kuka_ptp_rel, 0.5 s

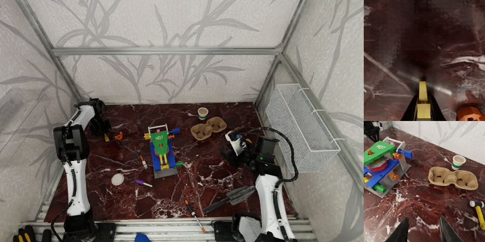R joints -15 55 40 -29 -45 -36, 283 -261 202, 67 54 -50, 63 -77 1, 43. L joints 8 144 124 -70 0 -19, 482 364 17, 0 0 -100, 46 -89 0, 17. Camera -121 -72 892, 63 0 -78, -1 -100 0

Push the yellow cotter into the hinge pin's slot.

R: PTP_REL {A1 18.77, A2 -12.55, A3 -10.23, A4 9.42, A5 12.94, A6 15.60}
L: PTP_REL {A1 -0.54, A2 -4.09, A3 -0.35, A4 -3.76, A5 0.01, A6 -0.62}
L: GRIP(0.0)
